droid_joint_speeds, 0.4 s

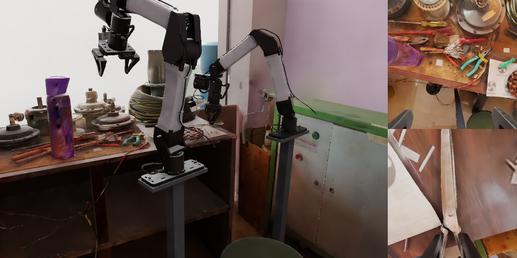R joints 27 107 70 -47 -3 -28, 304 -137 20, 4 10 -99, 82 -57 -2, 26. L joints 11 76 98 -85 6 11, 270 352 295, 44 0 -90, -1 -100 0, 92. Camera -695 824 413, 73 -62 -30, -65 -76 0

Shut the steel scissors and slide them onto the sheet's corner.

[0.23, -0.17, -0.20, 0.06, 0.15, 0.93, 1.00, 0.00, 0.00, 0.00, 0.00, 0.00, 0.00, 0.00]
